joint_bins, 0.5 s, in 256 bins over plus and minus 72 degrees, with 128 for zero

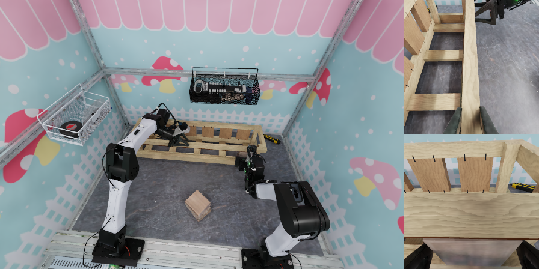R joints 10 95 33 45 9 3, 439 -254 117, 95 1 -30, 1 -100 0, 93. L joints -11 132 125 -67 57 72, 456 71 175, -2 -84 -54, -100 2 0, 19. Camera -105 -41 824, 70 4 -72, 7 -100 1

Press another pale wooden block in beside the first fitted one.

135 102 137 61 126 121 255 128 128 128 128 128 128 0
